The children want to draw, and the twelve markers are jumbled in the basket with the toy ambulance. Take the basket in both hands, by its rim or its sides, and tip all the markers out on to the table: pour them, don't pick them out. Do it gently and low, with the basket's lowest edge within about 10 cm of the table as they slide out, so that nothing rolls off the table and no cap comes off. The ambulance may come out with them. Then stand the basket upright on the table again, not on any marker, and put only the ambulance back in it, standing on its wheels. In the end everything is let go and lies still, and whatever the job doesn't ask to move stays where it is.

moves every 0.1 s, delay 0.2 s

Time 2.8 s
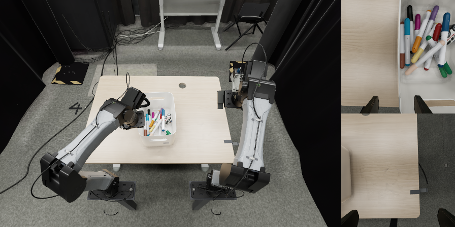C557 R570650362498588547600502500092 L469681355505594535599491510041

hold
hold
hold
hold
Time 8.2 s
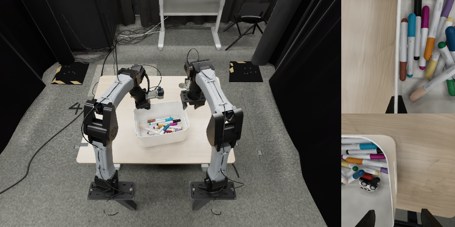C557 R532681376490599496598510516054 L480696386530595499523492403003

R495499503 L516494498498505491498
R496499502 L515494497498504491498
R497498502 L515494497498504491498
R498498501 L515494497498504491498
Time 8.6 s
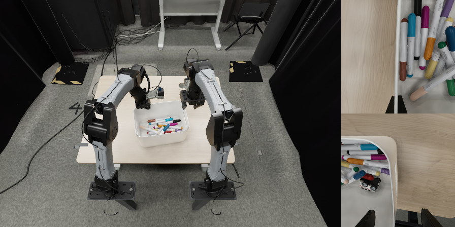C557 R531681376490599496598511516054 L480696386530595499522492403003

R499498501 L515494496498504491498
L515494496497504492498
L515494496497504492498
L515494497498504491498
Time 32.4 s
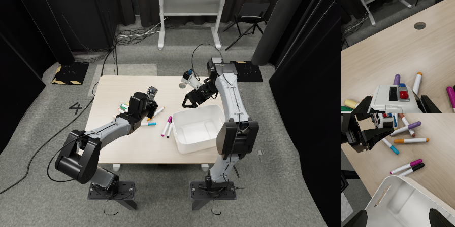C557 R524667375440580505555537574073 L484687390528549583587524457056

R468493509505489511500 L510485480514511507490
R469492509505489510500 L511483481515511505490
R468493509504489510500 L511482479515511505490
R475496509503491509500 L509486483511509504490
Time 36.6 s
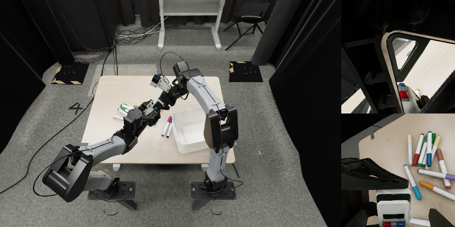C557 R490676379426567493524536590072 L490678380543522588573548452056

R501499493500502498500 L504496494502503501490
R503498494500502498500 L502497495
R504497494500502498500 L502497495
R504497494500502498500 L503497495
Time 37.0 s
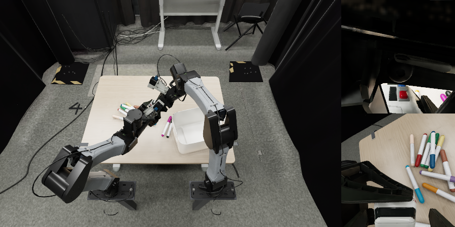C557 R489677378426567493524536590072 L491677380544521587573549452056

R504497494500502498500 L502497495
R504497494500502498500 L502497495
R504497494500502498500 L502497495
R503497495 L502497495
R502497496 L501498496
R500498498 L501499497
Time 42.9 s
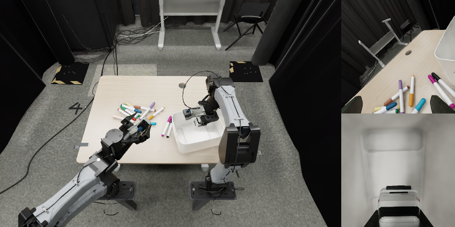C557 R544690363482598497475498597040 L479668354547518587571551451078

R509546497496499497490 L500502502
R509544497496499497490 L499501502
R509545495495500497490 L499502502
R509546495494500497490 L499502502
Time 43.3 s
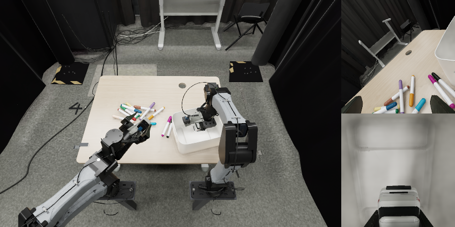C557 R544703363482598499475497597040 L479668354547518587571551451078

R509542494493500497490 L500502501
R510539494493500497490 L500502501
R509527495495500497519 L499502502
R509517495495500497519 L499502502
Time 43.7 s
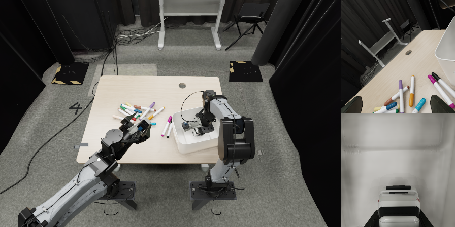C557 R544714363483598497475499597040 L479668354547518587571551451078

R508511496496500497516 L500502501
R508510498496500497500 L500502501
R508510497496500497500 L499502502
R508510497496500497500 L500501501
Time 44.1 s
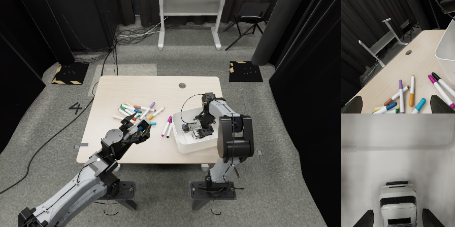C557 R545716362483598496475500597057 L479668354546518587571551451078

R508503498497500498500 L500502501
R507496498497500498500 L500501501
R507482500498500498500 L500502501
R506467505 L500501501
R506468512503499498500 L500502501
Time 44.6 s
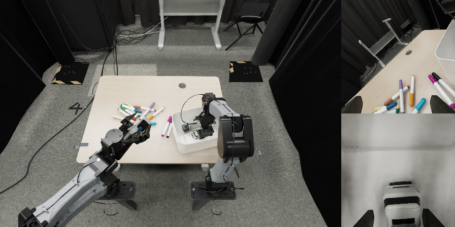C557 R545716360483598491475504597057 L479668354546518587571551452078

R506465513505499498500 L500502501
R506463508503499498500 L500502501
R506459508503499498500
R506455511506499498500 L500501501
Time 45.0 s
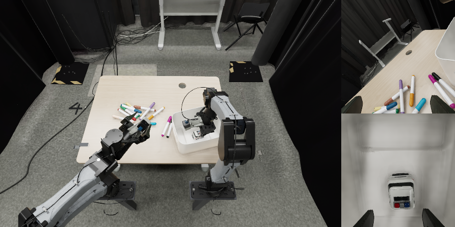C557 R545704360483598491475504597057 L479668354546518587571551452078

R506456510507499498500 L500502501
R506459508507499498500
R506470508506500498500
R506475507505500499500
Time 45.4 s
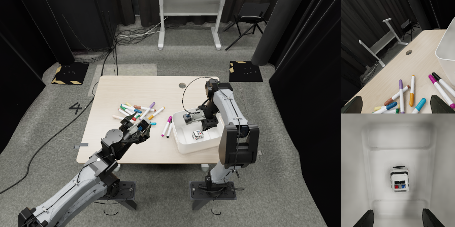C557 R545690361483598496475500597057 L479668354546518587571551452078

R506478506504500499500
R506478506504500499500
R506479506504499499500
R506482506504499499500
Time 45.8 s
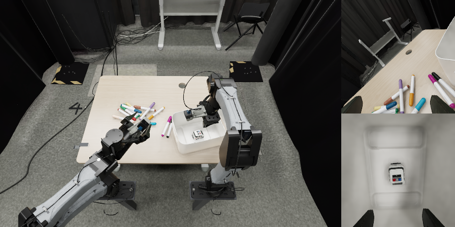C557 R545683362483599500475496597057 L479668354546518587572550452078

R505485506504500499500
R505487505503500499500
R505486504
R505486505
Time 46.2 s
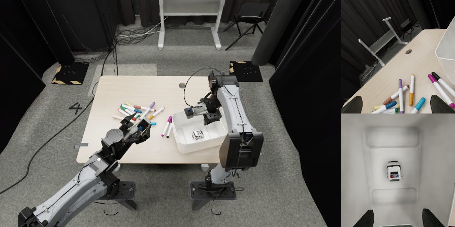C557 R545679362483598502475493596057 L479668354546519587572550451078

R505488505503500499500
R505492505
R505494504
R505495505
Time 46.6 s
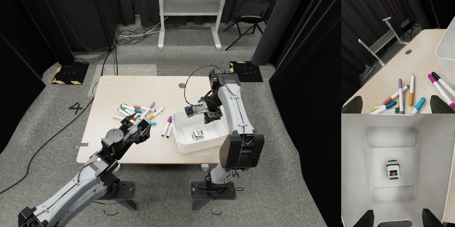C557 R545676362483598503475492596057 L479668354546519587572550451078

R505495505
R505495504
R505495504
R505495504
R505495504
R505495504
R505497504
R504500503
R502502502
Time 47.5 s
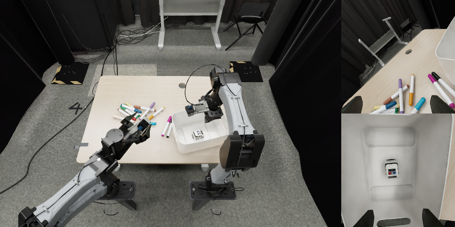C557 R546675363483598505475490596057 L479668354546519587572550451078

R502502501
R502502501
R502502501
R502502501
R502502501
R502502501
R501502501
R501502501
R501503501
R501503501
R501503501
R501503501
R500503501
R500503501
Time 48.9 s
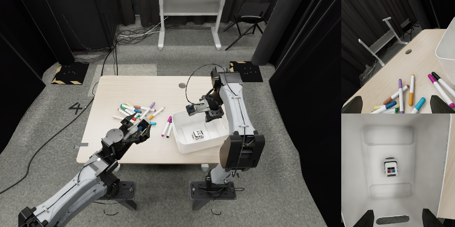C557 R546674363483598506474490596057 L479668354546519587572550451078

R500502501
hold
hold
hold
hold
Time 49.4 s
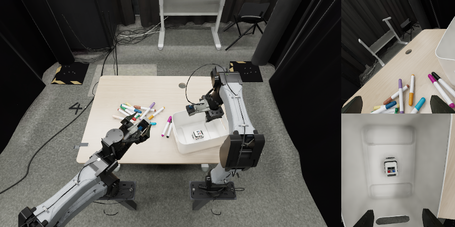C557 R546675363483598505474490596057 L479668354546519587572550451078

done
